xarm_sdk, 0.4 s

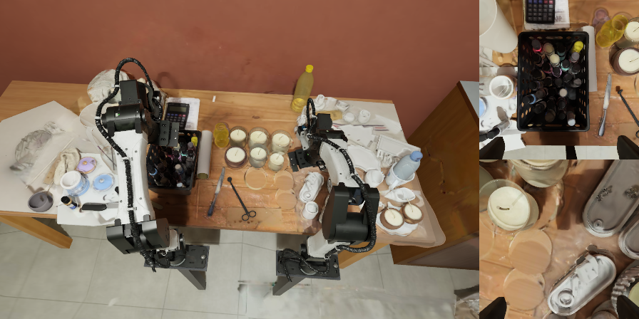R 326 -205 130, 27 8 -96, 30 -95 1, 93. L 276 265 314, 47 0 -88, 0 -100 0, 94. Camera -191 6 968, 52 2 -85, 6 -100 1
right.set_servo_cartesian([325.9, -205.1, 129.8, 179.7, -16.1, 17.8])
right.set_gripper_position(843)
left.set_servo_cartesian([275.7, 265.4, 313.9, -179.8, -27.8, 0.0])
left.set_gripper_position(849)

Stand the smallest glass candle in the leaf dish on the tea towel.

right.set_servo_cartesian([364.1, -131.1, 115.0, 180.2, -20.0, 39.3])
right.set_gripper_position(850)
left.set_servo_cartesian([275.6, 265.4, 314.0, -179.8, -27.9, -0.1])
left.set_gripper_position(850)
